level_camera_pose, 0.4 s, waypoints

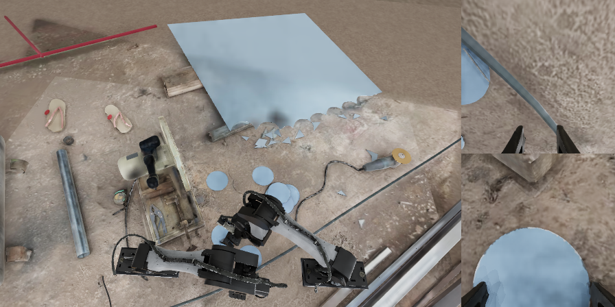R -2 1203 294, -63 76 16, 41 15 90, 93. L 48 1153 70, -2 100 0, -17 0 -99, 31. Camera 1224, 1 85 52, 100 -2 0
R500801323437576516541515590093 L512788268498600500483500401031

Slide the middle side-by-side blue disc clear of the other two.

R501803318441579512542518589093 L512788268498600500483500401032
